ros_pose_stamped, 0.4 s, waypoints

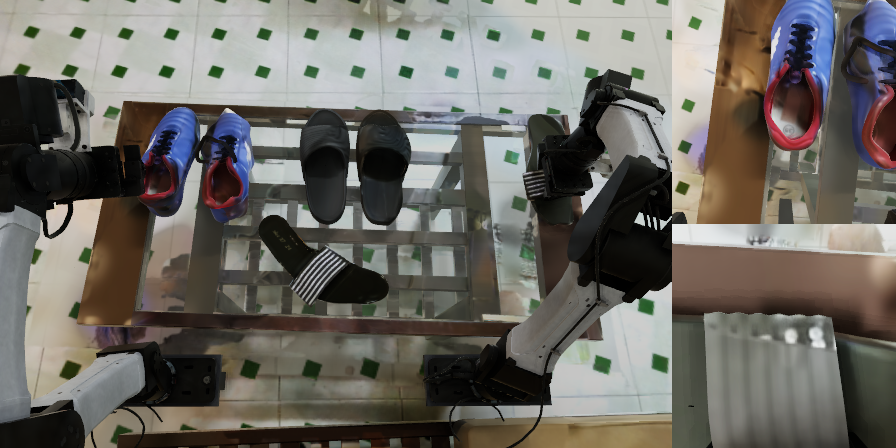R 352 -419 38, -1 1 -100, -100 -3 1, 56. L 281 309 228, 44 4 -90, 9 -100 0, 94. Camera -7 -10 850, 32 -1 -95, 0 -100 1
right_pose: {position: {x: 0.3517, y: -0.4189, z: 0.0376}, orientation: {x: 0.718, y: -0.696, z: -0.006, w: 0.003}}
right_gripper: {position: 0.0557}
left_pose: {position: {x: 0.2810, y: 0.3090, z: 0.2275}, orientation: {x: -0.973, y: -0.042, z: -0.225, w: 0.011}}
left_gripper: {position: 0.0939}

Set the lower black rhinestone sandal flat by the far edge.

right_pose: {position: {x: 0.3483, y: -0.4186, z: 0.0272}, orientation: {x: 0.711, y: -0.703, z: -0.011, w: 0.008}}
right_gripper: {position: 0.0162}
left_pose: {position: {x: 0.2812, y: 0.3090, z: 0.2276}, orientation: {x: -0.973, y: -0.042, z: -0.225, w: 0.012}}
left_gripper: {position: 0.0946}
